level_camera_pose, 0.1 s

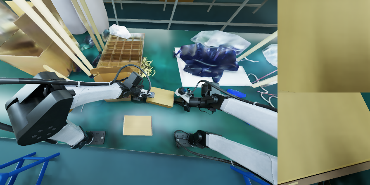R 239 512 154, -65 71 27, 49 11 87, 0. L 46 528 207, 63 77 9, -22 29 -93, 0. Camera 554, -1 92 40, 100 1 0
R560628288435571527549511587000 L511632302563577509478529407000

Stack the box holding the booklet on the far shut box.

R556623289426562526543514589000 L516627299569572504474530408000
